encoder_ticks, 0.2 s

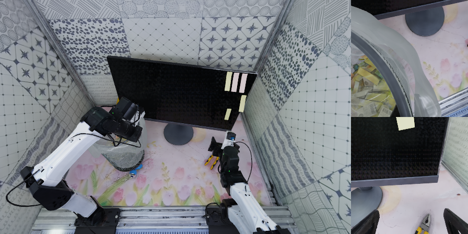R joints 4 48 16 16 11 10, 317 -308 175, 95 -11 -29, -15 -98 -12, 88. L joints -40 89 104 -80 -5 -13, 282 104 290, 35 -20 -92, -41 -91 4, 11. Camera -103 -76 888, 63 1 -77, 0 -100 -2
2092,2596,2226,2229,2171,2163,88,1597,3063,3231,1141,1987,1895,11

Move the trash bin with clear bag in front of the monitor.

2092,2596,2226,2229,2171,2163,88,1523,3087,3286,1138,1939,1876,0
